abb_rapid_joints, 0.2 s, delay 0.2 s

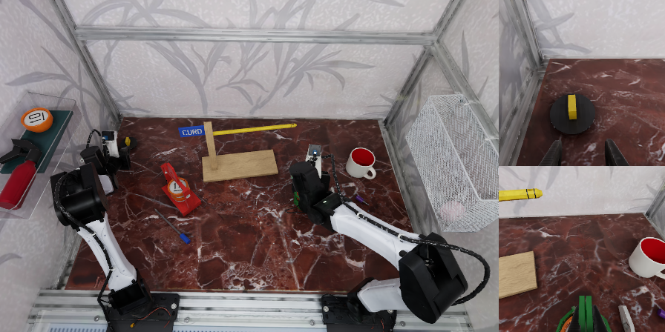R joints 36 79 47 -5 41 20, 367 -179 189, 88 -18 -45, -16 -98 8, 9. L joints 26 126 64 39 24 10, 526 483 65, 93 -1 -36, -1 -100 1, 36. Camera -146 6 945, 57 0 -82, 2 -100 1
T_ROB_R: MoveAbsJ [35.7,79.5,47.5,-4.9,40.9,20.4], vmax, fine, tool0;
T_ROB_R: g_MoveTo 9.0;
T_ROB_L: MoveAbsJ [26.2,125.6,63.8,38.7,24.5,9.6], vmax, fine, tool0;
T_ROB_L: g_MoveTo 36.2;

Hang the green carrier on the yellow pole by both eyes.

T_ROB_R: MoveAbsJ [26.6,86.8,58.1,5.3,26.5,10.4], vmax, fine, tool0;
T_ROB_R: g_MoveTo 0.0;
T_ROB_L: MoveAbsJ [25.0,128.3,67.2,40.4,18.4,7.1], vmax, fine, tool0;
T_ROB_L: g_MoveTo 35.7;
